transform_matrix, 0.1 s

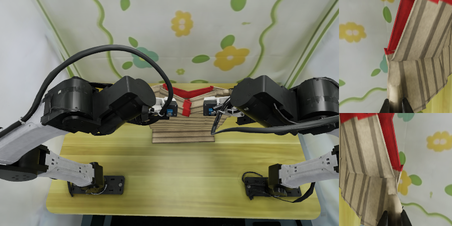R 165 -120 378, 76 26 -59, 60 7 80, 12. L 166 118 380, 76 -27 -59, -60 6 -80, 12. Camera -165 33 837, 51 3 -86, 2 -100 -2
right matrix: -0.250 0.597 0.762 0.165 0.963 0.072 0.259 -0.120 0.100 0.799 -0.593 0.378; gripper: 0.012
left matrix: -0.254 -0.597 0.761 0.166 -0.960 0.063 -0.271 0.118 0.114 -0.800 -0.589 0.380; gripper: 0.012

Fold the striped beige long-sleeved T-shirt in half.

right matrix: -0.240 0.425 0.873 0.164 0.970 0.074 0.231 -0.120 0.034 0.902 -0.430 0.427; gripper: 0.000
left matrix: -0.246 -0.425 0.871 0.164 -0.969 0.080 -0.235 0.120 0.030 -0.902 -0.432 0.426; gripper: 0.000
